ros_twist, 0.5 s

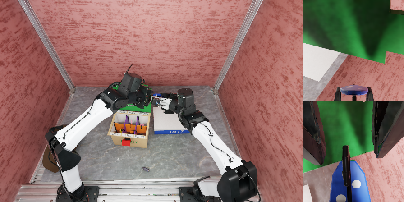R 390 -111 300, 75 56 -35, 56 -27 78, 32. L 381 -56 327, 58 -57 -58, 56 -24 79, 33. Camera -117 -56 892, 63 0 -77, 0 -100 1

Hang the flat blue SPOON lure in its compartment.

right_twist: {linear: {x: -0.001, y: 0.001, z: -0.001}, angular: {x: 0.00, y: 0.01, z: -0.01}}
right_gripper: {position: 0.026}
left_twist: {linear: {x: -0.001, y: -0.001, z: 0.000}, angular: {x: -0.01, y: 0.00, z: 0.01}}
left_gripper: {position: 0.000}
